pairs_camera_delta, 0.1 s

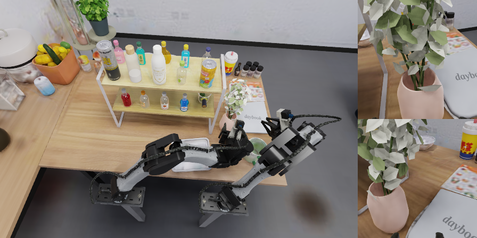R 403 10 911, -56 -54 63, 83 -45 34, 30. L 248 38 916, 21 -68 70, 97 25 -5, 65. Camera 932, 3 -56 -83

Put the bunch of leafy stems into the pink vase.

R: position x=+0 y=+0 z=+0 rotation rx=+0.1 ry=-0.1 rz=+0.0 grip=-1 | L: position x=+2 y=-4 z=-18 rotation rx=+0.1 ry=+2.6 rz=-0.7 grip=+1
